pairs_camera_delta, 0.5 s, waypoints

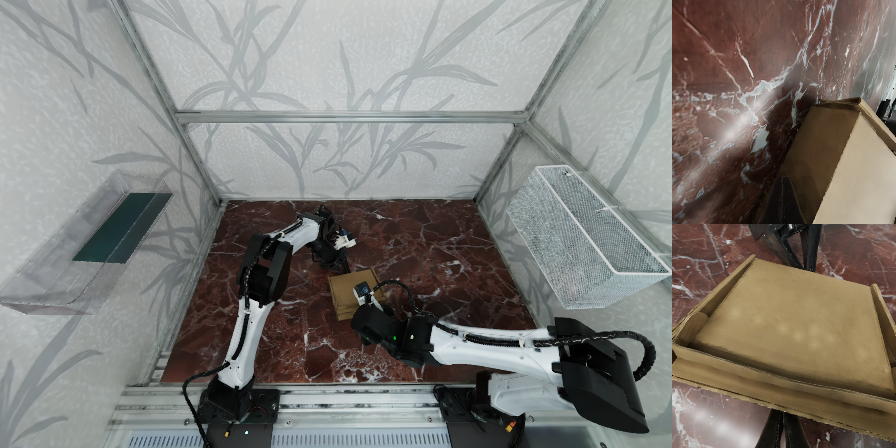R 83 258 713, -26 2 97, 90 -37 25, 0. L 39 167 857, 65 69 33, 58 -16 -80, 0. Camera 798, 0 -64 -77

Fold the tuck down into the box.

R: position x=-17 y=+5 z=+5 rotation rx=-1.0 ry=-7.3 rz=-5.0 | L: position x=+2 y=+6 z=+13 rotation rx=+1.7 ry=+0.4 rz=+0.6
